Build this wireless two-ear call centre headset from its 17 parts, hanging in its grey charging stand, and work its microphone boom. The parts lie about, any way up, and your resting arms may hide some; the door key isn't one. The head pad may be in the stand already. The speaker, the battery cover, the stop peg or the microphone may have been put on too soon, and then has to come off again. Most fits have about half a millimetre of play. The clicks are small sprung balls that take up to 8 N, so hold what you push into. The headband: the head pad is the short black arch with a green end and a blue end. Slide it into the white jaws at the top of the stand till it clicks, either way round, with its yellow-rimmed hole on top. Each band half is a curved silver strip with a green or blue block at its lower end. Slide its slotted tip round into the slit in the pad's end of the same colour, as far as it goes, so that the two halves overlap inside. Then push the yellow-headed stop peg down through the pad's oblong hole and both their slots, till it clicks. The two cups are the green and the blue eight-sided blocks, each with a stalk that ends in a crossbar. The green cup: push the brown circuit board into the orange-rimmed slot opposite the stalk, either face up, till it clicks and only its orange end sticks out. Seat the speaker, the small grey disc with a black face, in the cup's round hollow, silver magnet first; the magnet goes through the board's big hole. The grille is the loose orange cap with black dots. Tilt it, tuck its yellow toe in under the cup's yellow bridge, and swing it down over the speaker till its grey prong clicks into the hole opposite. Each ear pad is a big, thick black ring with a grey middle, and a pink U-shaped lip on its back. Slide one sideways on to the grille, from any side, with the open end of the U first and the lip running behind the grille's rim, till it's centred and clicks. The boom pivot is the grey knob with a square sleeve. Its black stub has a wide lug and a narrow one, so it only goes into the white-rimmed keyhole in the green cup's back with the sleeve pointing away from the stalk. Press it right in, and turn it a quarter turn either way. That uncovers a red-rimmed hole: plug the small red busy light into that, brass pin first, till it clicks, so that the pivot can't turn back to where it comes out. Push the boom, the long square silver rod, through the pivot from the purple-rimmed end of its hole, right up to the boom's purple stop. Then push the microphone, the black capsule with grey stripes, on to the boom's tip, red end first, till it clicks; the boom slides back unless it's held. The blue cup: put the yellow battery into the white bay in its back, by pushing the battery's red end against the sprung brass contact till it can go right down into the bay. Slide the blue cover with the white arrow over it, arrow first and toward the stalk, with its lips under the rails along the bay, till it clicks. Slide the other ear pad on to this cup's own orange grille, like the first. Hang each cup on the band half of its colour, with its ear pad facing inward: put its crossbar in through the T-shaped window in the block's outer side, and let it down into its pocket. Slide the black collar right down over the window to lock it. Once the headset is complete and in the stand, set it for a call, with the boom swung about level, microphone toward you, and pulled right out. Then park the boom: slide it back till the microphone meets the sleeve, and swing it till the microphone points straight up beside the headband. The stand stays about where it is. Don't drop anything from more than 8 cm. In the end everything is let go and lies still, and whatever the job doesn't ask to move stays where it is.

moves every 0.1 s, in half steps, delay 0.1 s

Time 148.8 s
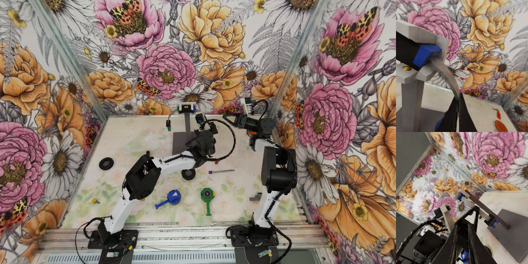C550 R533648394405488530509579560020 L510653404491491599594465505005

L468474505504488489495
L468474505504488489495
L464470503505488483495
L460464504506488479495
L461462503505488475495
L461462503506490472495
L461462503506490472495
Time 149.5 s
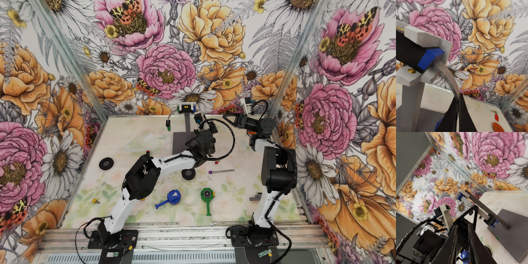C550 R533648394405488530509579560020 L509652404490490599591459505005

L461464503504490473495
L460464504504490473495
L461466503503490475495
L461466503504490476495
L461468503502490477495
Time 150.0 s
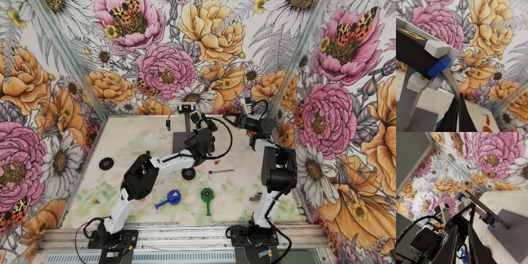C550 R533648394405488530509579560020 L508650404489490599586449504005

L458466503503490475495
L458468503501490476495
L461470503502490477495
L461472503502490480495
L461472503502490480495
